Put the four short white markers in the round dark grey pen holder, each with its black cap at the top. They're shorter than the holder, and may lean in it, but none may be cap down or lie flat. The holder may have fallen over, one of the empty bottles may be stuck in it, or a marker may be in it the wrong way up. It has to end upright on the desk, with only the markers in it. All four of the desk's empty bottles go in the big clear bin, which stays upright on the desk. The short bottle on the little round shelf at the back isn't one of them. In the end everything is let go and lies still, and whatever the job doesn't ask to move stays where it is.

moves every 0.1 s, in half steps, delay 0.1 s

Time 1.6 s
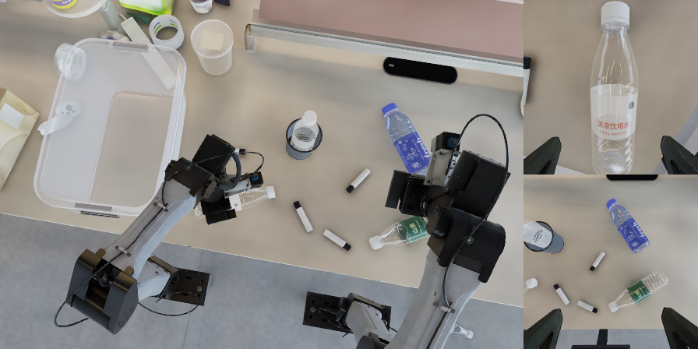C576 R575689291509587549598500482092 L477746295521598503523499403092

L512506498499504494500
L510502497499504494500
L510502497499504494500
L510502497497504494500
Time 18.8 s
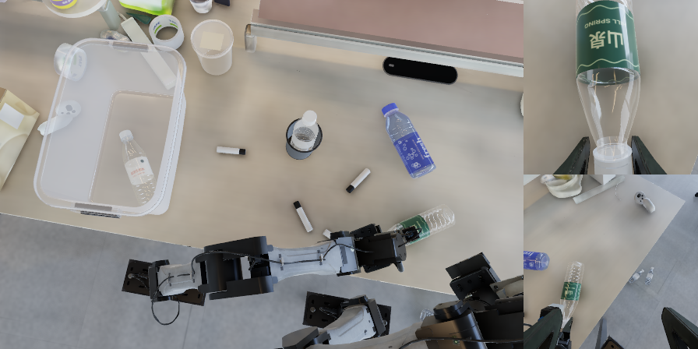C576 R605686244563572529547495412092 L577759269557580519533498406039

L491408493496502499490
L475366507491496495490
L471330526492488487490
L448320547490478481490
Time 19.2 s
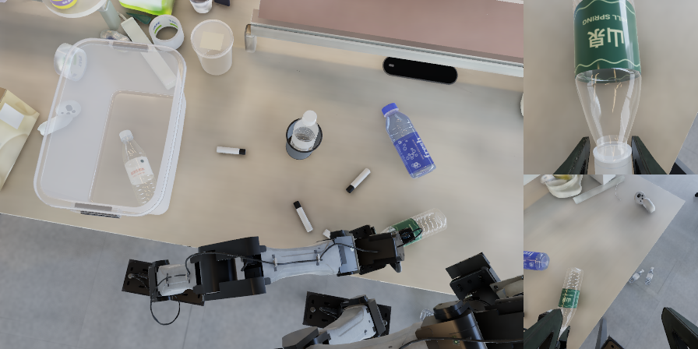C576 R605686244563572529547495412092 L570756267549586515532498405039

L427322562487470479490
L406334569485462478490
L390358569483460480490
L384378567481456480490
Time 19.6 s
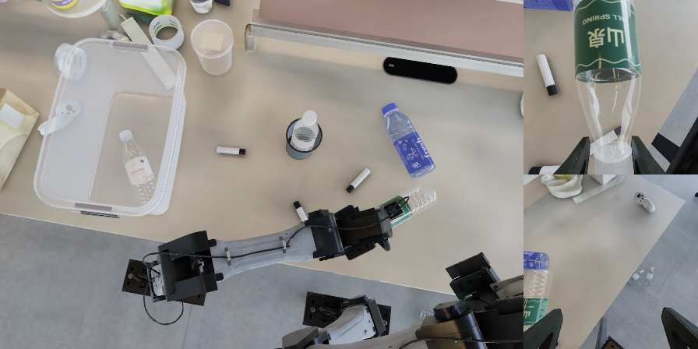C576 R605686244563572529547495412092 L556733276550585516545491411039

L382384568481454478490
L379386566485452474490
L377386564486450472490
L373390561486446472490
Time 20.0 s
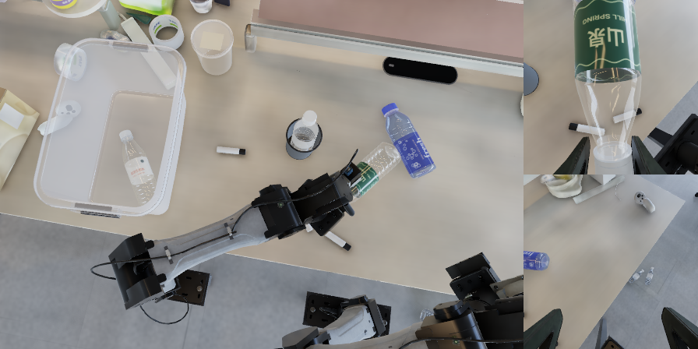C576 R605686244563572529547495412092 L536718288552583521563479425039

L371396561488442469490
L367404560488438467490
L364412558486434468490
L362404558487428463490
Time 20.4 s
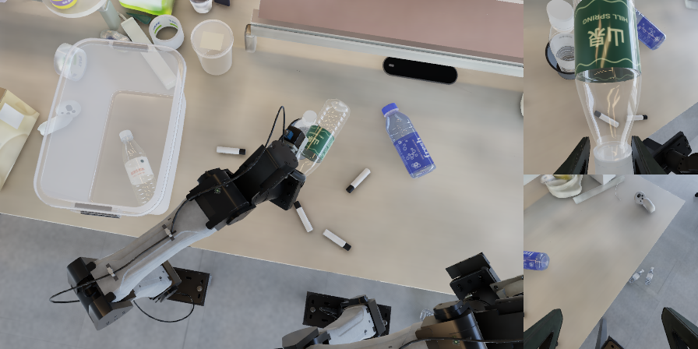C576 R605686244563572529547495412092 L514704300554578533580466450039

L364394558490424457490
L360396556492420455490
L358400555492416455490
L359408550490414453490
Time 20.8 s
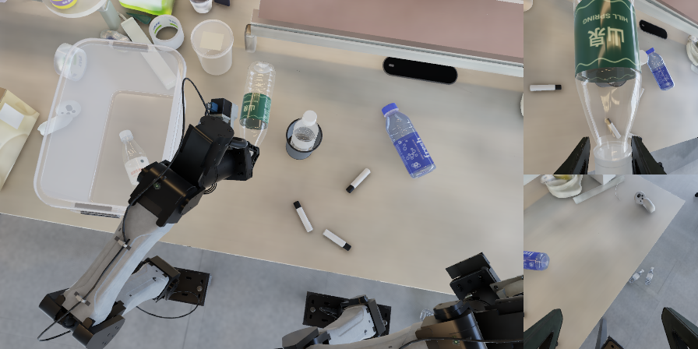C576 R605686244563572529547495412092 L490694311548573549586451489039

L361416548490414451490
L371436547481414448490
L381452548477418445490
L401472545472426443490
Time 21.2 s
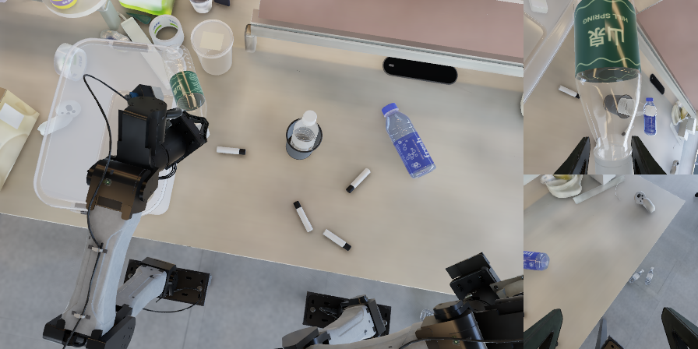C576 R605686244563572529547495412092 L465688321535570562568436535039

L416488539468434442490
L439496528476448453490
L453492526483458462490
L475482513495474476490
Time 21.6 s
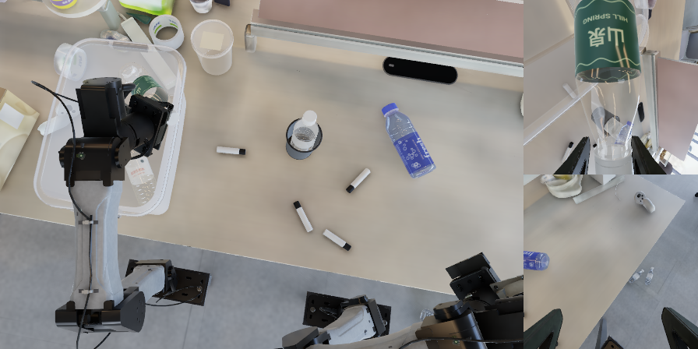C576 R605686244563572529547495412092 L450692328531575559535434566039

L487472506502486486490
L496464499507492493490
L496464499507494495490
L494466499508494497490
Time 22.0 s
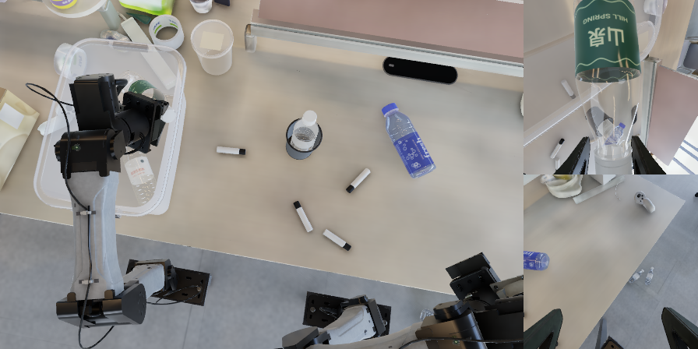C576 R605686244563572529547495412092 L449694329532575557526435571039

L494464499508494497490
L496472499508496499490
L498482496
L498488496
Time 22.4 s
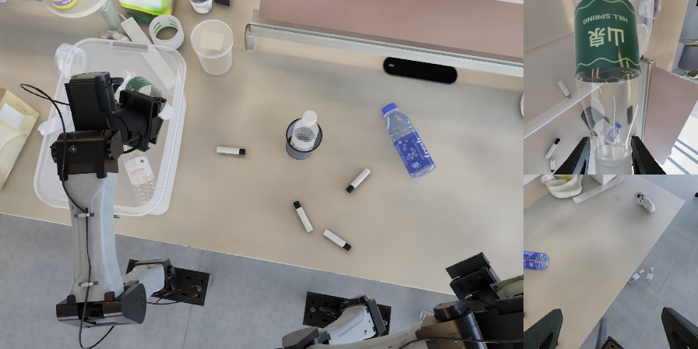C576 R605686244563572529547495412092 L448691330532574560523433571039

L499490496
L499490496
L500494498
hold
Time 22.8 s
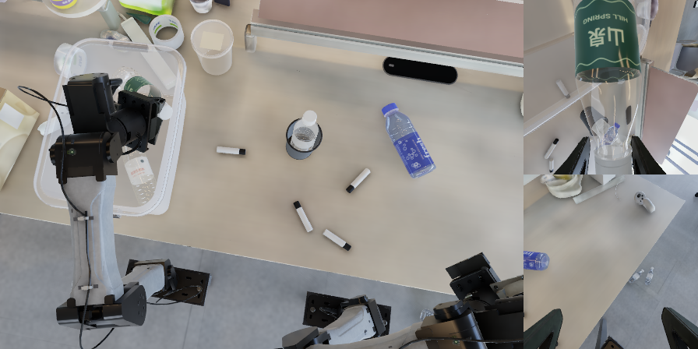C576 R605686244563572529547495412092 L448690329531573561523432570039

hold
hold
L485512510488488483490
L473522522478478467490
L460540533463466444490
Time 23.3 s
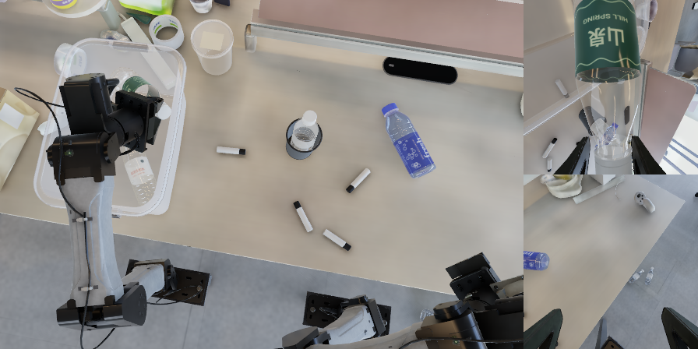C576 R605686244563572529547495412092 L446689329532573561518432571039

L459556542455460429490
L465560543449460418490
L473556540450460412490
L484566532448462410490
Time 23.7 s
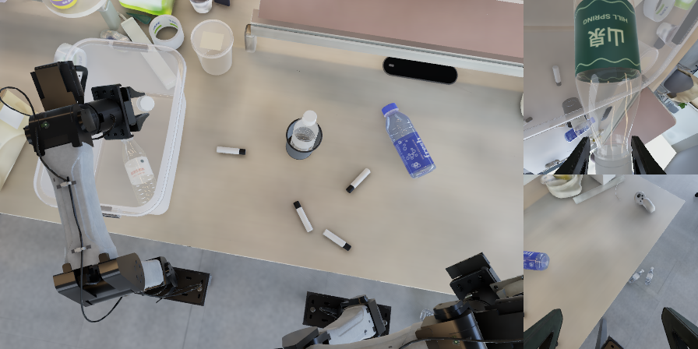C576 R605686244563572529547495412092 L437697335542574553480450585039

L491576523444464410490
L497578521451470420490
L498580518461474428490
L505580509474484451490
